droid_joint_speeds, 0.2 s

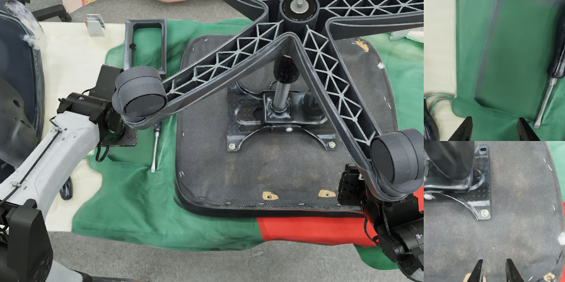R joints 21 59 41 -33 14 15, 283 -242 155, 66 1 -75, 1 -100 0, 24. L joints -11 99 70 -51 -8 -16, 347 268 89, 20 10 -97, 11 -99 -8, 46. Camera 62 37 909, 33 2 -94, 7 -100 0

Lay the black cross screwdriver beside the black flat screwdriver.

[0.00, 0.00, 0.00, 0.00, 0.00, 0.00, 0.75, 0.13, -0.32, -0.33, 0.04, -0.06, 0.06, 0.50]
